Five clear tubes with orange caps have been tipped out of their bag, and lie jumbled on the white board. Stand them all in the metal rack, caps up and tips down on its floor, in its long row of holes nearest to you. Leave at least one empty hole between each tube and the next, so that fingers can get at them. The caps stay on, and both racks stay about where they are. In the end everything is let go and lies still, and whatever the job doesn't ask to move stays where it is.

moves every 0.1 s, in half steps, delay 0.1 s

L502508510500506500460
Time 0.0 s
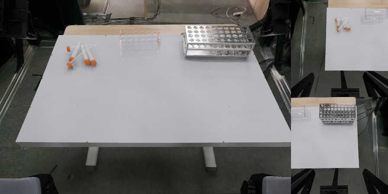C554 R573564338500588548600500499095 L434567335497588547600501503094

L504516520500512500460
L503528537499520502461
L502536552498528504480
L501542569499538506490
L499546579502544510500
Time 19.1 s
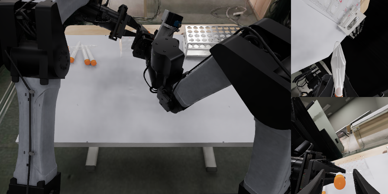C554 R505595381482496598586548518056 L501604384588547497538434565014

R492518507495496496500 L505496498
R497522501494498495500 L505496498
R497522497494500495460 L505496498
R497520497494498495460 L506496496
R497520497494498495463 L505496498
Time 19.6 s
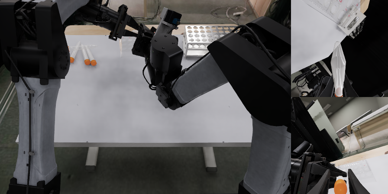C554 R505595382482496598586548518028 L501604384588547497538434565014

R494516495495498496480 L503496497
R494516495495498496481 L503496497
R493516497495498496481 L505496498
R494516495495498496490 L505496498
R494516495495498496490 L503496497
R494516495495498496490 L503496497501502498522
R494516495495498496490 L505496498501502498522
R494516495495498496490 L505496498501502498517
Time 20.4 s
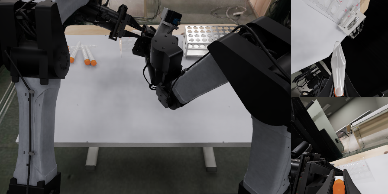C554 R505595382482496598586548518019 L501604384588547497538434565026

R497516497495498496490 L503496497
R499516497495498496490 L487486500
R499512497 L471476502503500497500
R508490493501496498490 L450472503507500499500
R518470489502494501490 L432472504509502500500
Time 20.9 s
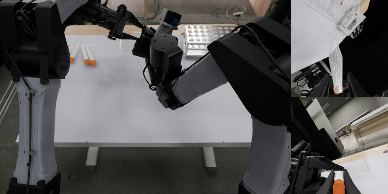C554 R505596383482497598586548517019 L500604385588547497538434565035

R534464489502496496490 L434466500523506508500
R548456491501500494490 L442466493534510516500
R559456496497502488490 L451474486543516522500
R563470496490504480490 L451470491553518524500
R572474502482504472490 L450462494558520527500
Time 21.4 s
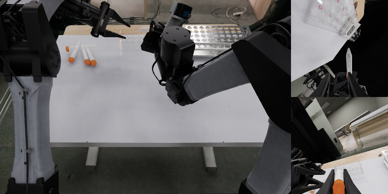C554 R514590383483499599588545515019 L486604387584555502545429554035

R576476507479506468490 L442460497560522528500
R554484503483502475490 L456458500550518521500
R552486507481502474490 L456466500547518522500
R558488507478500472490 L456468500547520526500
R553484505482500476490 L465466499543518522500
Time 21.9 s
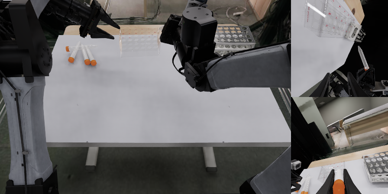C554 R526588385488513598594533507019 L478605387577563507558426534035

R564476505481502478490 L459462503545520523500
R565478503478500476490 L454464503547522526500
R552480502481500480490 L462462502541518521500
R563478503479500479490 L457460502542520524500
R565480502474500479490 L456460504545522527500
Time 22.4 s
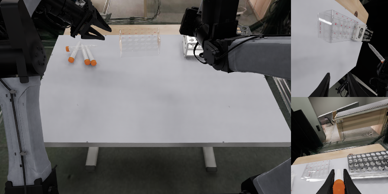C554 R539587388495528596598521499019 L470607388570571512569429515035

R556478502478498481490 L463462503542520524500
R563492503474500484490 L459462503541522526500
R562514504468498483490 L456462504542524528500
R557520506467498485490 L459462507539522525500
R566518509465498486490 L457460507540522527500
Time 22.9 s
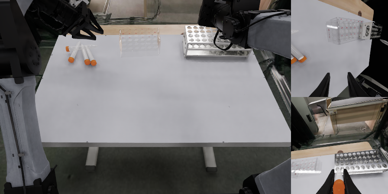C554 R552585391501542591599510494019 L463609389562577516578438497035

R569518503462496487490 L457458507539524529500
R567508502466496488490 L460458506538524528500
R571502500467498491490 L456458508538526528500
R571504500463496494490 L452460509539526531500
R563506498465496495490 L456456510538524528500
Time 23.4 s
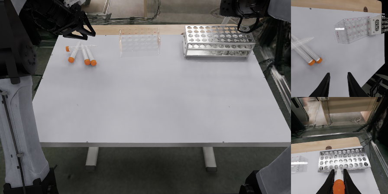C554 R568585395507559581599502490019 L455610390553583520585451479035

R568508496463496498490 L453456511537526530500
R567512494462496500490 L454456509536528532500
R558512494466494502490 L457458507532526530500
R559518496465494504490 L453460511534528536500
R558526498464494506490 L446464512535532538500
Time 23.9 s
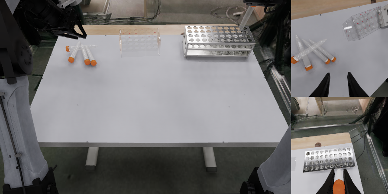C554 R584583400509572569599499488019 L447612391543587523587468463035

R548534507468494507490 L440474516533536542500
R535546505470496508490 L437482517532538546500
R515546500477494507490 L444498520527540546500
R503534503487494505490 L454510523524540544500
R498518499494494504490 L469506519518532533500
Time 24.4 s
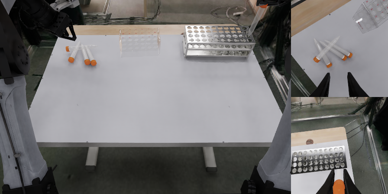C554 R593590405507582557599500488019 L436614394526592528581495441035

R500506496497498501490 L483514518513528528500
R500502496497500501490 L494518517511526525500
R501504494 L500522515508524521500
R501502494 L504522515506518516500
R501502494 L508520517506514511500
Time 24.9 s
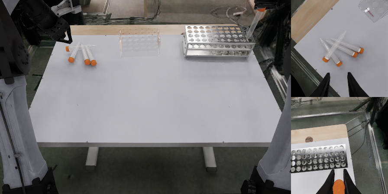C554 R593591405506583556599500489019 L433617396518594530574507433035

R503502495 L507518514505512509500
R501502494 L505518513504510506500
R501502494 L505516513504510506500
R501502494 L508512510505508504500
R501502494 L509504509504506502500
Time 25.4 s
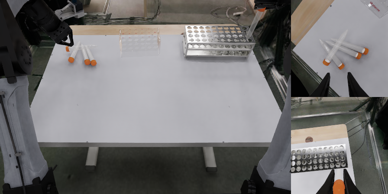C554 R593591405506583556599500489019 L433621398516594530571510430035

R501502494 L512494508504506500500
R501502494 L511488510504506500500
R502502496 L511488510504506500500
R502502496 L511488510504506500500
L511488510504506500500
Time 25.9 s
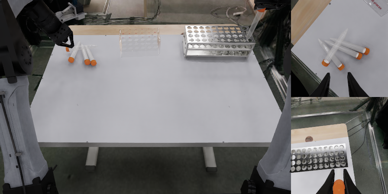C554 R593592404506583555599500489019 L433622397516594529571510430035

L511486510506506501500
L512486508504506500500
L510488507504504500500
L510488507504504500500
L510488507504504500500
L510488507504504500500
L510488507504504500500
L508488506504504500500
L506488507
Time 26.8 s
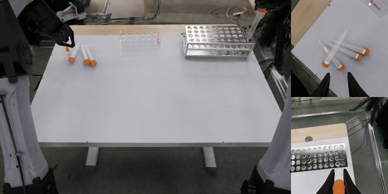C554 R594592404506583555599500489019 L433622398516594529570510429035

L502490505
L500490504
L501492503
L501492503
L501492503
L501492503
L501492503
L501492503
L501494503
L501492503
L501494503
L499494502
R493478501507500494509 L510492507503508499500
R485458504515500492500 L521492512504514500500
R485454508520500490500 L531496519505524503500
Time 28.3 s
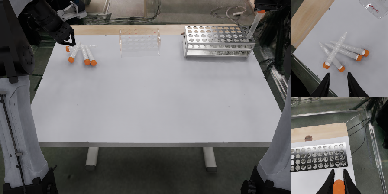C554 R593593404506584554599501489019 L434620399517593531568512428035

R490440517527502488500 L541514517501530503500
R494444523525502489500 L547530517500538504500
R499458526522502490500 L549540518497542505500
R502476523515504492500 L547546517498546508500
R503486517511504494500 L544548518500548509500
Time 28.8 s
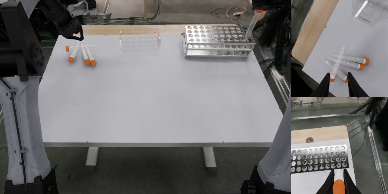C554 R592592404507581559599499489019 L442620407520592534551520416035

R501486516511504494500 L534552512502546510500
R500492515511502494500 L525554512503542508500
R500500515511502494500 L515550507503536508500
R500504513511502494500 L508544510504530506500
R499510513509502495500 L508542506500520504500
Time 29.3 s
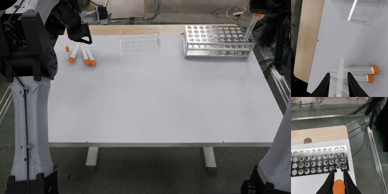C554 R592597405508580559599498489019 L448627411524592532527525407035

R500504515511502494500 L508544506499510502500
R501500518513502495500 L509546504
R501502518513502495500 L510548502
R501502518513502495500 L509550500494500499500
R501502518513502495500 L507550499491500500500
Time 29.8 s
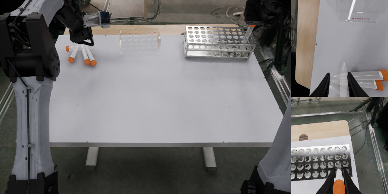C554 R592606405507581558599499489019 L449631413524591533521528406035

R501500518513502495500 L500546496491500500500
R501500518511502494500 L493536492492498503500
R502484514513504495500 L492522490494498504500
R504472511515504496500 L492518490494498504500
R502476510512504497500 L492518490494498504500
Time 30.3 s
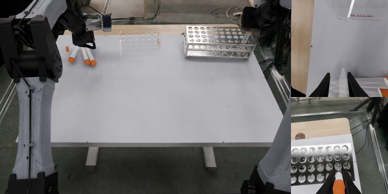C554 R592611405508580559599499489019 L450635414524592531520527406035

R500482509509502500500 L492516490495498502500
R499488511507502499500 L491516491495498502500
R500494509504502500500 L492516490494498504500
R498500510 L493514492495498502500
R498506510502502501500 L491514491495498502500
R497508512 L491514491495498502500
R498508510 L493514492495498502500
R498508510 L493514492495498502500
R498506510 L491514491495498502500
R497506512 L493514492495498502500
R495508511 L491514491495498502500
R495506511 L491514491495498502500
R498506510 L491514491495498502500
R498508510 L493514492495498502500
R498508510 L491514491495498502500
R498508510 L493514492495498502500
R498506510 L493514492495498502500
R498506510 L493514492495498502500
R498506510 L493514492495498502500
R499506511502500501514 L489502490499498502500
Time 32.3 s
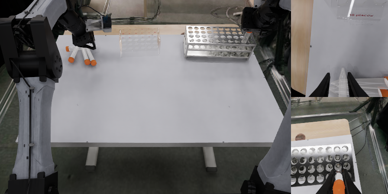C554 R592611405508580560599499489019 L450635414524592531520527406035

R500508509502500501513 L486488491503496503500
R501506507502502501508 L489506490499498502500
R498498508 L494502499501498503500
R500466504507500499500 L493500501501498503465
R501440498510500498500 L493500501501498503465
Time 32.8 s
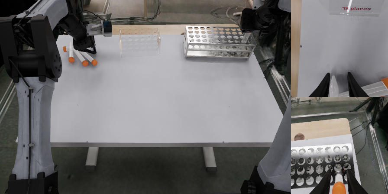C554 R592612406508580560599499488032 L450639412524593528520524405024

R502418492510500498500 L494500499501498503487
R500398487512500497500 L496500500501498503488
R493384481516498490500 L496498498501498503488
R488380479518498484500 L495498496499498502488
R481384469522498481523 L492462488502498501490
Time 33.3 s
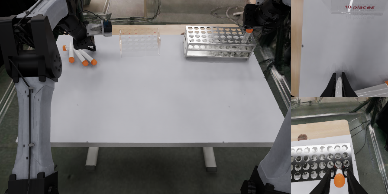C554 R592605404508579561599499488032 L449639412524592530520525405013

R475398460521496479523 L492424479504498502490
R457414454523496480512 L494406471503494495490
R449416459527498480500 L496388471503488488490
R438428462532500479500 L496386476500478480490
R434434467536500479500 L499396478496468471490
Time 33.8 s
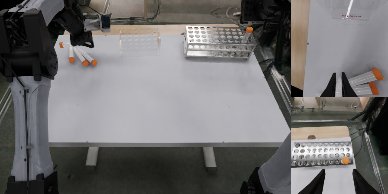C554 R583594394512572568599491491055 L449631409524592530522525406013

R434444472537502482500 L505412476490462465490
R437446475540504485500 L512416475487458461490
R438446476543508489500 L519412473485456460490
R438444476544508492500 L523404475486456458490
R437442475545510494500 L531404477484456459490
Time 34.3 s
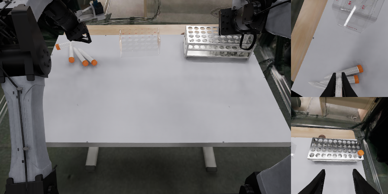C554 R566593385514561578599484495055 L449623405533590527545510411013

R438440476546510495500 L535406477482456458490
R439442474547510500500 L545414475479458459490
R440442472546512501500 L556422471476460460490
R440442472546512506500 L558430470475460460490
R440442472545512508500 L560434470472460461490
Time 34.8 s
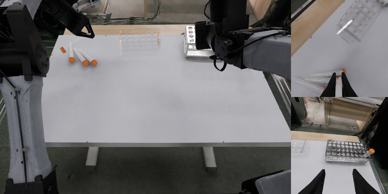C554 R549593378514547587598482494055 L454616401544586524566487426013

R441444470544514509500 L565440473470460460490
R442446469545514512500 L566446477469460462490
R442458469541514512500 L563452478469462462490
R445470472535514514500 L562452480470464464490
R467472485529516513500 L548450487480472471490
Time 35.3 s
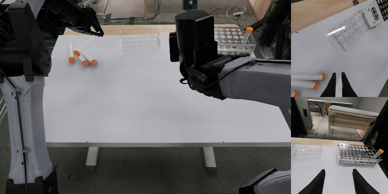C554 R530592369511529595599486493055 L465614396556581519577458452013

R465478481526516514500 L548448491480472471490
R457480474528514515500 L551448490479472470490
R469478477525512514500 L542452491485478475490
R461476475526510516500 L547452489481478474490
R455472473527512519500 L552452489478474472490
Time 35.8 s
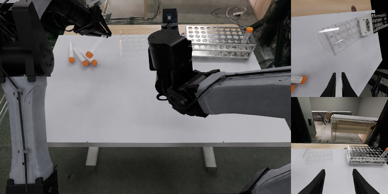C554 R519593365510521597599491491055 L471613395562577516577444470013

R471474478523514517500 L543450493484480477490
R459470474522510519500 L546452491480478476490
R456462475526512525500 L549450490477476474490
R467464480523512522500 L540454490481480478490
R452466475522510524500 L545452488478480476490
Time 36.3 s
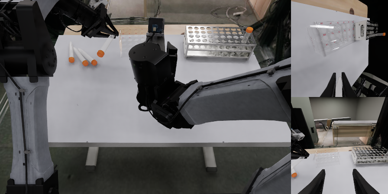C554 R508593360510511599600499490055 L478612393569572513573432493013

R448460474524510529500 L550450488472478474490
R438464478524510533500 L557450487467474471490
R434474480522510532500 L560454486461474469490
R455484508521508532500 L558458485461474471490
R471488529519508531500 L555458486461476471490
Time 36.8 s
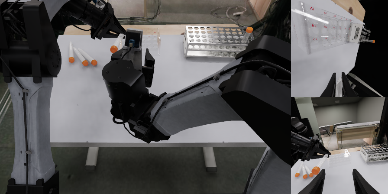C554 R495593356509503600599510491055 L486610391575566509564425516013

R489484528515506525500 L541464488471482478490
R499482530513504524500 L535464490476484480490
R503482532512502521500 L533466491476486480490
R501484527509502518500 L527468490483490485490
R498490523508500512500 L526464492487492485490
